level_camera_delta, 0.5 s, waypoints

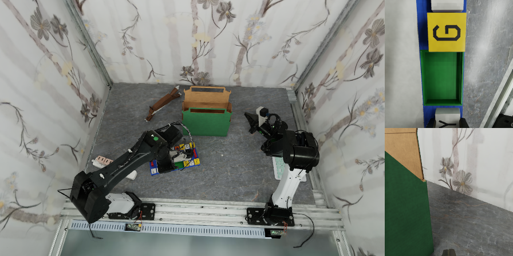R 278 857 576, -65 2 76, 76 2 65, 0. L -101 842 295, 13 99 -2, 23 -5 -97, 20. Camera 974, 0 86 50, 100 0 0

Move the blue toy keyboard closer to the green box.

R500500500 L573528486504522495480
